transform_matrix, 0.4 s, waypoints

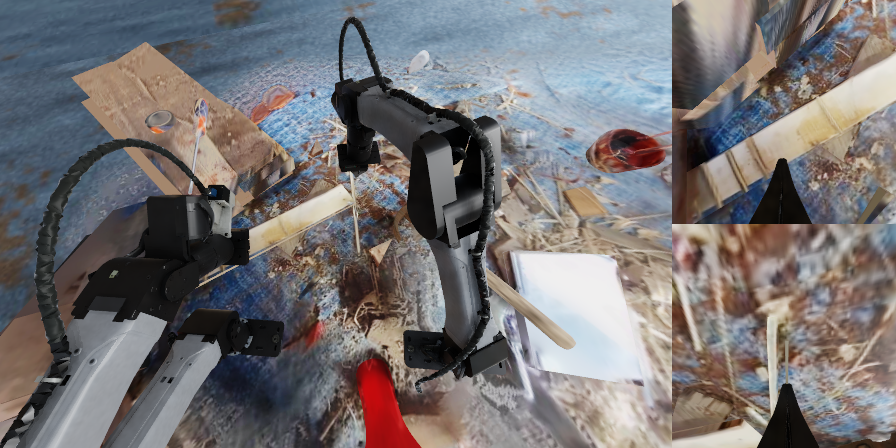R 426 -17 13, 2 1 -100, 16 -99 0, 1. L 198 235 83, 51 2 -86, 5 -100 0, 0. Camera 56 1 554, 37 5 -93, 6 -100 -3
right matrix: 0.987 0.161 0.017 0.426 0.161 -0.987 0.008 -0.017 0.018 -0.005 -1.000 0.013; gripper: 0.001
left matrix: 0.860 0.049 0.509 0.198 0.042 -0.999 0.025 0.235 0.509 0.000 -0.861 0.083; gripper: 0.000

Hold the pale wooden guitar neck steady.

right matrix: 0.986 0.169 -0.005 0.419 0.169 -0.986 0.003 -0.018 -0.005 -0.003 -1.000 0.032; gripper: 0.000
left matrix: 0.863 0.049 0.503 0.199 0.042 -0.999 0.024 0.235 0.503 0.000 -0.864 0.058
